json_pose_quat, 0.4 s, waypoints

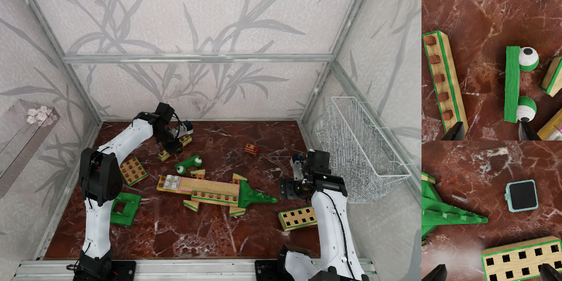R 230 -347 171, 42 0 -91, 0 -100 0, 82. L 460 92 127, 25 -30 -92, -84 -54 -5, 50. Camera -130 -57 876, 64 0 -77, 0 -100 -1
{"right": {"position": [0.230, -0.347, 0.171], "rotation": [0.002, 0.977, -0.001, 0.215], "gripper": 0.082}, "left": {"position": [0.460, 0.092, 0.127], "rotation": [0.072, 0.857, -0.476, 0.185], "gripper": 0.050}}

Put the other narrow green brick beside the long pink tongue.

{"right": {"rotation": [0.001, 0.977, 0.000, 0.215]}, "left": {"position": [0.511, 0.126, 0.117], "rotation": [0.093, 0.882, -0.402, 0.227]}}
